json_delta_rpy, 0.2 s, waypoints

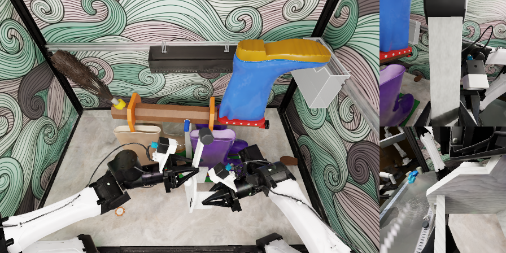R 113 -94 264, -23 94 -26, 95 16 -27, 8. L 181 -60 341, 19 -98 2, -95 -17 26, 30. Camera -127 -56 888, 64 1 -77, 0 -100 -1

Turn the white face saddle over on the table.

{"right": {"position": {"x": -0.6, "y": 0.1, "z": 0.1}, "rotation": {"roll": -0.2, "pitch": 0.2, "yaw": -0.4}, "grip": 0.30}, "left": {"position": {"x": -1.6, "y": -0.4, "z": -1.1}, "rotation": {"roll": 0.2, "pitch": -0.1, "yaw": -0.6}, "grip": 0.00}}
